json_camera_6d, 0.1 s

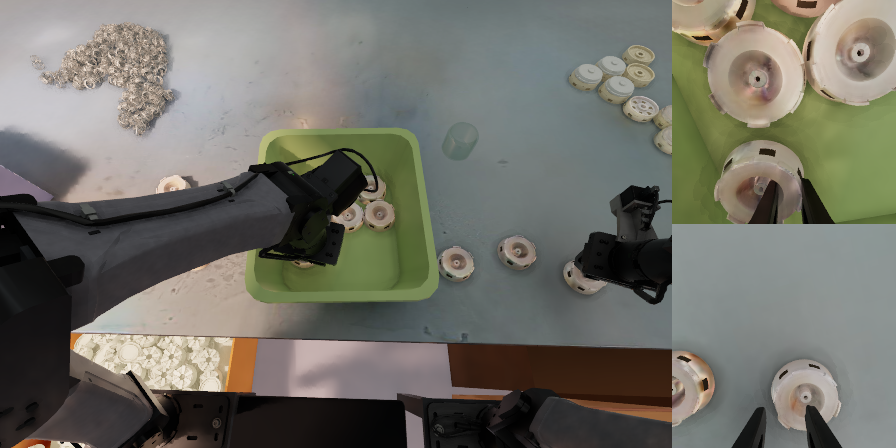R 433 65 546, 14 13 98, 95 25 -17, 30. L -38 46 580, 4 28 96, 97 22 -10, 18. Camera 578, -1 -43 -90
{"right": {"position": [0.433, 0.065, 0.546], "rotation": [0.272, -0.959, 0.085, 0.952, 0.255, -0.168], "gripper": 0.030}, "left": {"position": [-0.038, 0.046, 0.580], "rotation": [0.234, -0.937, 0.261, 0.971, 0.215, -0.100], "gripper": 0.018}}

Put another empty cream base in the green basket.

{"right": {"position": [0.434, 0.067, 0.550], "rotation": [0.282, -0.954, 0.100, 0.950, 0.263, -0.169], "gripper": 0.030}, "left": {"position": [-0.039, 0.045, 0.583], "rotation": [0.226, -0.938, 0.264, 0.974, 0.207, -0.097], "gripper": 0.003}}
